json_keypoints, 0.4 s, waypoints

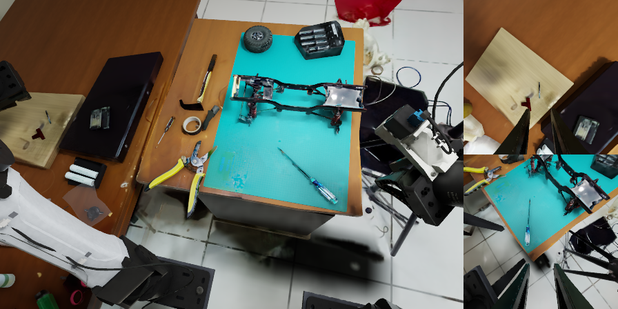R 237 -179 128, 31 45 -84, 81 -59 -2, 36. L 293 580 105, 29 28 -91, 68 -73 -1, 32. Camera 62 -2 559, 36 17 -92, 21 -97 -10
{"right": {"points": [200.5, -232.1, 229.4, 214.7, -162.1, 129.0, 259.9, -195.3, 127.9]}, "left": {"points": [257.8, 546.6, 214.5, 310.5, 561.4, 104.6, 275.2, 599.3, 105.0]}}

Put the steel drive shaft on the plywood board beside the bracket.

{"done": true}
